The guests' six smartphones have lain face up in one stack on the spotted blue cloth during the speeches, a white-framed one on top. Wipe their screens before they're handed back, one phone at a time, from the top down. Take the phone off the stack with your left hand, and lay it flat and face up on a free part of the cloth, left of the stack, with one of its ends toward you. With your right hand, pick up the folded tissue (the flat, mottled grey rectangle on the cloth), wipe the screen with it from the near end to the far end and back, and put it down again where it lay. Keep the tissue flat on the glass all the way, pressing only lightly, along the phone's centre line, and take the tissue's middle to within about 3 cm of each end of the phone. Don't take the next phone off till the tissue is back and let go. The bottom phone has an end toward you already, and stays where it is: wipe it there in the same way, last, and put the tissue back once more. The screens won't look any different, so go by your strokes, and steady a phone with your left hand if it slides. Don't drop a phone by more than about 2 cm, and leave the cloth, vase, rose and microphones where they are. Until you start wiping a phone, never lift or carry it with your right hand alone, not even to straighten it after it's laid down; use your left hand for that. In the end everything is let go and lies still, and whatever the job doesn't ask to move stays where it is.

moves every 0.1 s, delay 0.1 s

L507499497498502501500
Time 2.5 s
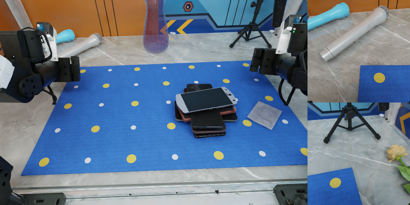C544 R589576372523535591597495477094 L427576370487538592599511509094

L514498495497505502500
L526495490494509505500
L537492487493513507500
L533492489493511507500
L531494489492511507500
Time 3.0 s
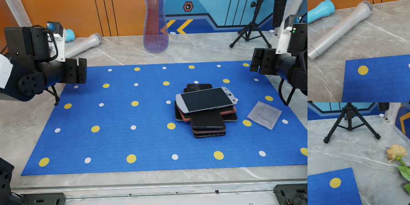C544 R589576372523535591597495477094 L438575366497544590599515496094

L532495489490511508500
L531494489491510508500
L534492488491511509500
L534493486491512509500
L530494487491511508500
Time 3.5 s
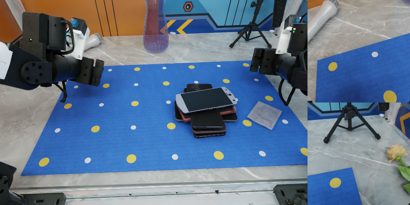C544 R589576372523535591597495477094 L453574362508555583595521477094

L531493486491511509500
L532492486491511509500
L531491487492511508500
L531492486491511508500
L532494485490512509500
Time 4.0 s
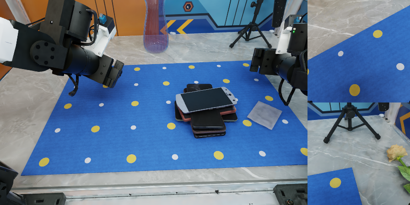C544 R589576372523535591597495477094 L467571357516564575588525459094

L530496486491511509500
L531498485490512510500
L532499484489512510500
L530498485490511509500
L532497484490512509500
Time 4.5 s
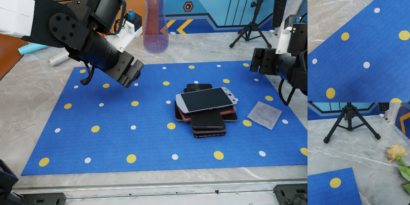C544 R589576372523535591597495477094 L482569352522574564577527442094

L533498482489513509500
L532498484490512509500
L533498482490513509500
L534498481489514509500
L530498482490513508500
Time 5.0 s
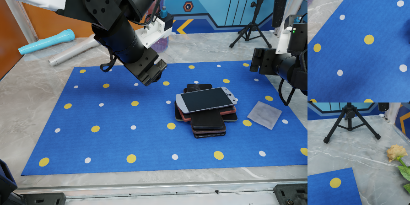C544 R589576372523535591597495477094 L496568348524582551564526428094

L532498481489514508495
L532498479488514509495
L531498481489513509500
L532498479488514509500
L531499477488515510500
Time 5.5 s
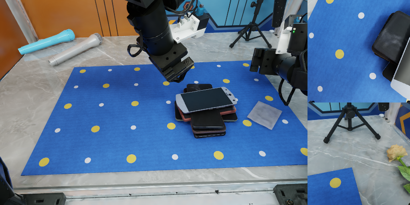C544 R589576372523535591597495477094 L513565343525590536548521415090

L528500479489514510500
L525501478489513510500
L520502479489512510500
L518501481490511509500
L514501482491510508500
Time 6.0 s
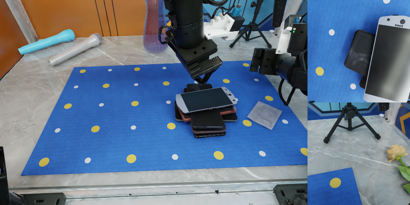C544 R589576372523535591597495477094 L526564339523594524533515407090

L508502484492508507500
L505502486493506506500
L504503487493506506500
L505503488494505505500
L506503489495505505500
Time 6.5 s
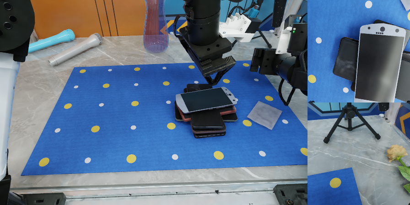C544 R589576372523535591597495477094 L530563337520596518527512404090

L505503489495505505500
L506502489495505504500
L504502490495505504500
L501503490496504504500
L499503492496503503500
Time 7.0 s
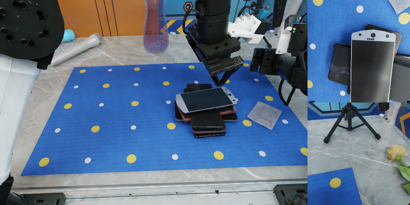C544 R589576372523535591597495477094 L533563335519597514523510403090

L498504492497502503500
L499503494497501502500
L499503495498501502500
L500503495
L500502496
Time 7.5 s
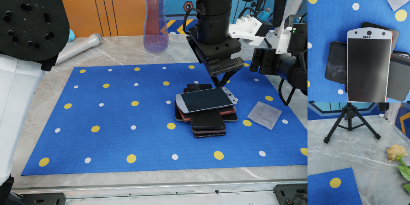C544 R589576372523535591597495477094 L532564334517598512522508403090

L500501498
hold
hold
hold
L499512501497500504500
L499525500495499509500
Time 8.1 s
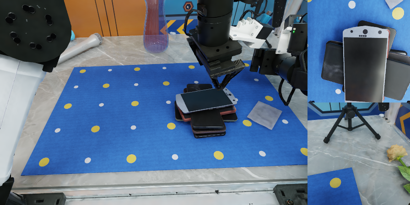C544 R589576372523535591597495477094 L532564333516598511521507403090

L498534500493499512500
L494536498492499513500
L492528497493499512500
L492518497495498509500
L493512497496498507500
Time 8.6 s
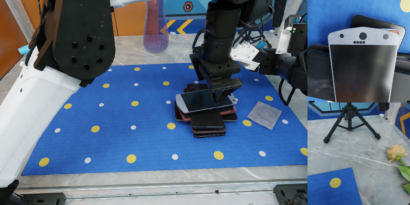C544 R589576372523535591597495477094 L533577333504600503520502402090

L493510498497498505500
L494510498498498504500
L495511498498499503500
L495512499498499503500
L494515499498498503500
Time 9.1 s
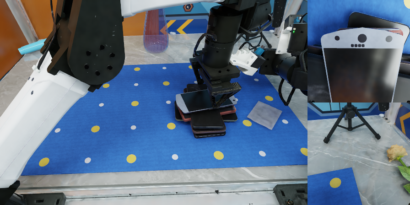C544 R589576372523535591597495477094 L533579333501600501520501402090

L495516499498498503500
L496513499
L498508500
L498507500
L497507500
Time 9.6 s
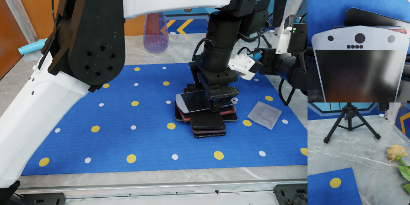C544 R589576372523535591597495477094 L532582333500600500520500402090

L497506500
L497506500
L498504499
L499503499
L499502500
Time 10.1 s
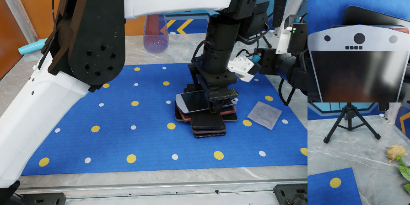C544 R589576372523535591597495477094 L532583332498600499521500402090

hold
hold
hold
L500500500500500500470
L500500500500501500470
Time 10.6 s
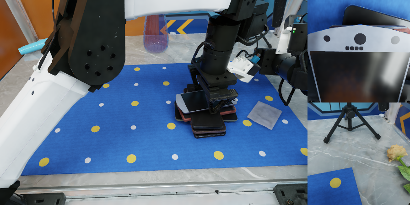C544 R589576372523535591597495477094 L532583332499600500522500402072

L500500500500501500485
L500500500500501500491
L500500500500501500491
L500500500500501500491
L500488500501500499490
L500475500
L495464499502497497490
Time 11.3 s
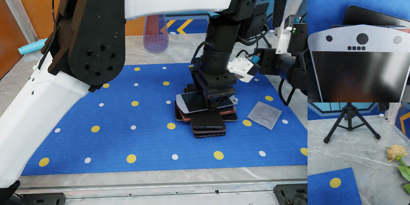C544 R589576372523535591597495477094 L532583332498600499522500402069

L490456499503495495490
R498500496498498499500 L480464496501491498490
R497499493495495499500 L476466496501488498490
R495499489493493499500 L475469498502485498490
R494499487492492498500 L475474499502484498490
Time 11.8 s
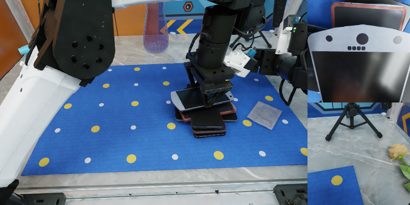C544 R588575371520537591598494481094 L525578330495600497530499404069

R493503481487488497500 L471477499503480497490
R491507476483485496500 L466478500504476495490
R492508479485488497500 L475477502505480494490
R489510478483486497500 L476475503506478493490
R488511476481484497500 L475478503507476493490
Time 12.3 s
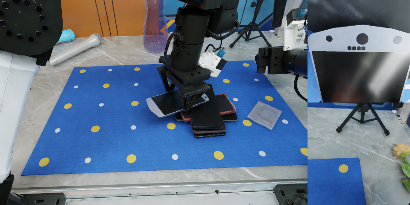C544 R586574364510548587599488495094 L512577327494600496551499414069

R491505482485488498500 L479482501505481494490
R490499482486486497500 L474482501505479495490
R488501479484484497500 L472482502506477494490
R491501482487487498500 L477483501505481495490
R489499480486486498500 L473482501505479495490
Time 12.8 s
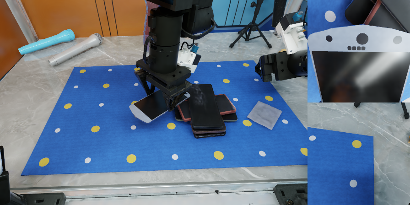C544 R583575356498563578598485515094 L498577325494600495572501431069

R488500477484484497500 L471484501506477495490
R490498481487487498500 L475486500505481496490
R490497479487486498500 L471485500505479497490
R489499475484484498500 L470486501505477496490
R491498479487487498500 L474488501505481497490
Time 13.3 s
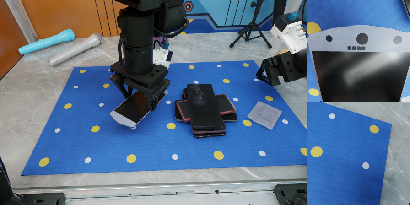C544 R580575350489575565593485533094 L486576323496600496587501451069

R490496478487486498500 L470487500504479497490
R489497474485484498500 L468488499505478497490
R491496478488487498500 L474489499504482498490
R490496477487486498500 L469488499504480498490
R489499472484485498500 L467489499505478498490
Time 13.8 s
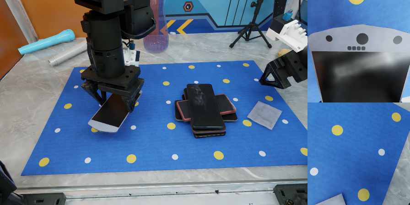C544 R578573344484583553587486548094 L476576321498600496595500470069

R490498477486488499500 L472491498504482499490
R490498475485486499500 L468490498504480499490
R488499471483484498500 L466491498504478499490
R488498476486486499500 L471493498504482500490
R487497474485485499500 L471497498504482500490
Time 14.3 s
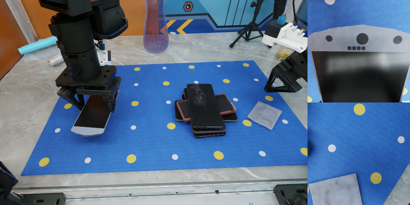C544 R576573337481592535577492564094 L462576319500600496600500498069

R487497470483484499500 L474503498504483500490
R490497475486488499500 L479516498503487500490
R493498481490492500500 L487521502504491500490
R496498486494496501500 L497522506505496499490
R497498491496497501500 L501519510506498499490
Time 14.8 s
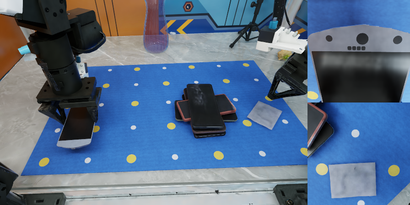C544 R574573331479595523569498572094 L456585315499600494600502509069

R497497493497498501500 L502511511506498499490
R497497494497499501500 L501509510506498499490
R497497496 L501508509505498499490
R497497498 L500508507504499500490
R498499499 L499507506504498500490
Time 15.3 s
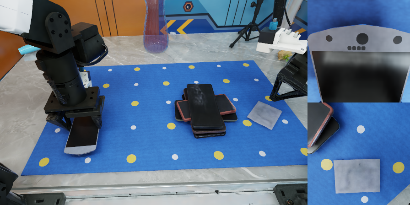C544 R573572330479596520568500573094 L456590316500600495600501509069

L499506506504498500490
L499505506504499500490
L499505507503499500490
L499504507503499501490
L499501506503499501490
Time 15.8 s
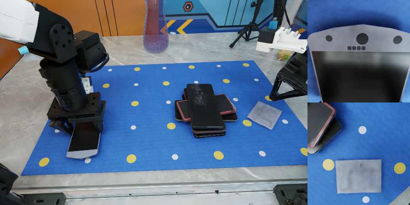C544 R573572330478596520568500573094 L456594316500600496600500510069

L499499505503499501490
L499498505503499501490
L498497504503499501490
L498497504
L497497503
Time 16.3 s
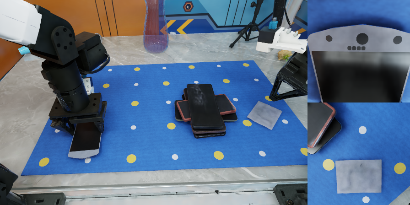C544 R573572330478596520568500573094 L456594317500600497599500510069

L498497503
L498497503
L499497502
L499497502
L500497501
hold
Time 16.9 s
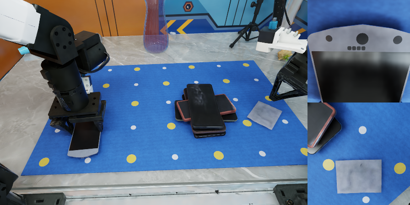C544 R573572330478596520568500573094 L456594318499600499599501511069

hold
hold
hold
L500500500500500500514
L500500500500500500508
L500500500500500500505
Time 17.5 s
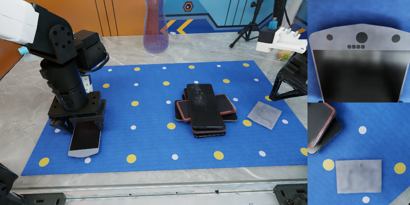C544 R573572330478596520568500573094 L456593318500600500599500511079

hold
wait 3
R500509499 L500492500
R500519500 L500483500
R500530499500499500500 L500473501
R500535499 L501467502
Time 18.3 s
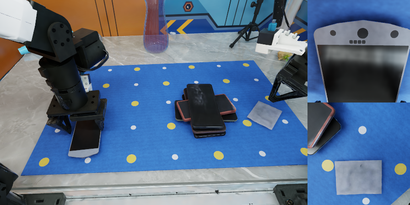C544 R573577329478596518568502573094 L456589318500600500599500511077

R500531501 L500469500
R500524505503498500500 L498475496
R500517505503498500500 L497484495497500501500
R500515504503498500500 L497486495
R500514502 L499486497
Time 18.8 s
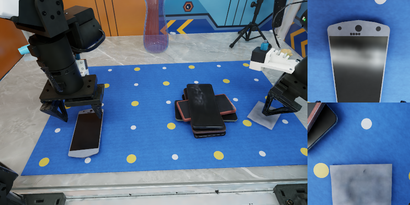C544 R573584330478596519568501573094 L456582318500600500599500511077

R500515500 L500485499
R500514500 L501485500
R500514500 L500486500
R500514499 L500486499
R499513499 L500487500
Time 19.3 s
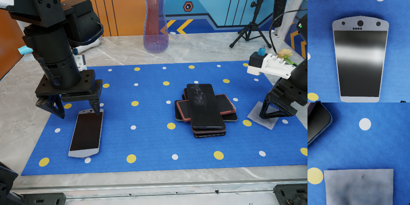C544 R573588330478596519568501573094 L456578318500600499599501511077

R500509499 L500490500
R500507499 L500493500
R500505498 L500495500
R499506497 L501495501
R499506496 L501496501
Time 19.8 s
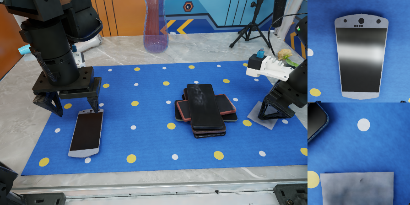C544 R573589330478596520568500573094 L456576318499600499599501511077

R499506496 L501497501
R500504497
hold
hold
hold
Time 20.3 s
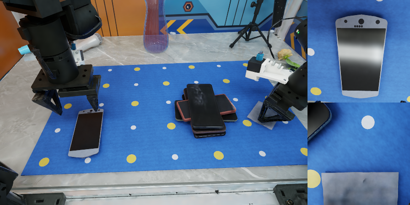C544 R573590330478596520567500574094 L456575318500600499599501511077

hold
hold
R500505500
R500508500
R500510501
R500506502
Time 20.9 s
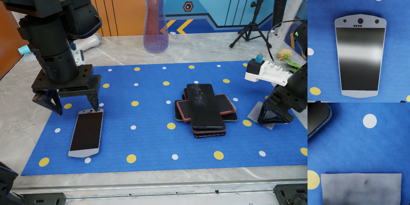C544 R573592329478596519567501575094 L456575318500600499599500511077

R500506503
R500506503
R500509502500499500500
R500508502
R500504503
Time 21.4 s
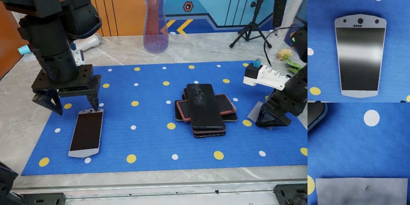C544 R573595329478596519566501575094 L456575318500600499599500511077

R500502502
hold
hold
hold
hold
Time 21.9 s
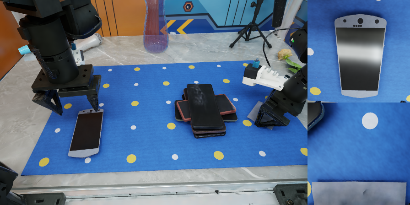C544 R573595330477595520566500575094 L456575318500600499599500511077

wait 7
R500502499
R500503499
R500503499
R500503499
R500503498
R500503499
R500503498
R500503498
R500503498
R500503498
R501503498
R500503499
R500503498
R500503498
R500503498
R500503498499500500476
R500503498499500500476
R501503498499501500487
R501503496499501499492
R501503496499501499493
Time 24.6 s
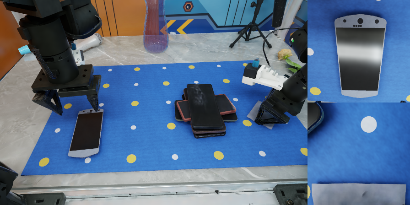C544 R572595331477595520566500575078 L456575318500600499599500511077

R501503496499501499493
R502492496 L492500504
R502481496 L485499508501501500500
R502466497 L475499514502503500500
R502451501 L471498516502505500500
R502444505 L469497517502507500500
R490452499 L467497519503508500500
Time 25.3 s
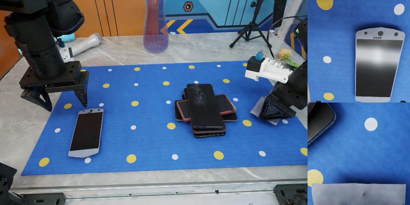C544 R572585331477595521566499575078 L446575323500600500599500513077

R478463491499503499490 L466497521503510501500
R472471487497504500490 L467498521503510501500
R468477489499508500490 L467500522502510501500
R466482493501510499490 L467501522502510501500
R462485494502511499490 L466501523502510501500
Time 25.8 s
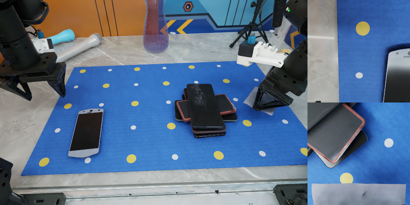C544 R560578326476596516563503577078 L431573330500600503600499508077

R476487500503512500490 L478501517502509501500
R476487504504513500490 L479501517502509500500
R471486505506513501490 L477501518502508500500
R459485503506511501490 L470501521502507500500
R470485508506511502490 L478502517502506500500
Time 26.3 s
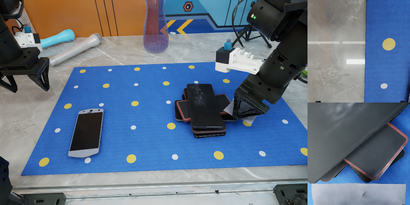C544 R547578319480597514567503575078 L419573336499600505600501502077

R469484511507513503490 L484502514502506500500
R465484510507513503490 L487502512501506499500
R455484506507511503490 L485502514501505499500
R465484509507510504490 L489503511501504499500
R466483510507512504490 L496504507501503499500
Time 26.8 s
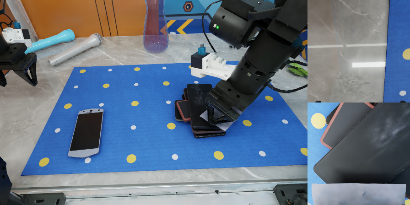C544 R533578316481597514571503571078 L411572340499600507600501498077

R463483508507511504490 L501503505501503498500
R453483505507510504490 L502503504
R464484507507509505490 L502503504
R464484507507511505490 L502503504
R461483506507511505490 L501503504
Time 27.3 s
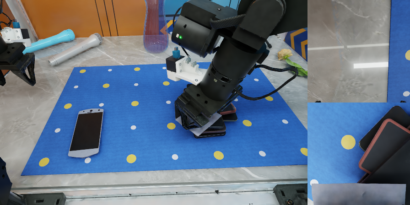C544 R522578314483597516575502566078 L411572341500600507600501495077

R451483504507510505490 L501503503
R462483505506508505490 L500501502
R464484506506510505490 L500500501
R462484505506510504490
R453484502506509504490
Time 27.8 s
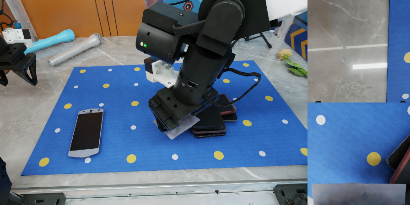C544 R507578312483597519579502561078 L412573341501600508600500495077

R465485502505508504490
R467485502505509503490
R465485502505509503490
R455485500505509503490
R467486500505507503490
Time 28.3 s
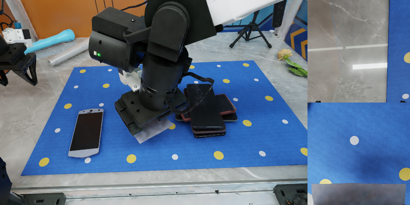C544 R489578308482596520582503557078 L412573341501600508600500495077

R469486500505508502490
R467485501505508502490
R456485499505508503490
R468487500504507502490
R471487499504508502490
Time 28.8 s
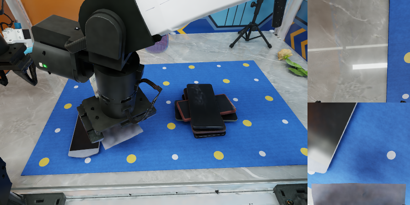C544 R476578305482596521584504553078 L412573341501600508600500495077

R469486500504508501490
R460486498505508502490
R470487498505507502490
R480497499504507500490
R486503502504506500490
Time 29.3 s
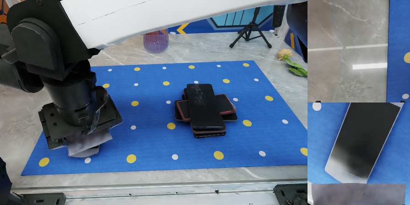C544 R464578302483596522587505549078 L412573341501600508600500495077

R484507503504506500490
R484506502505505501490
R486498502505504502490
R490495504505503503490
R493494506505503504490
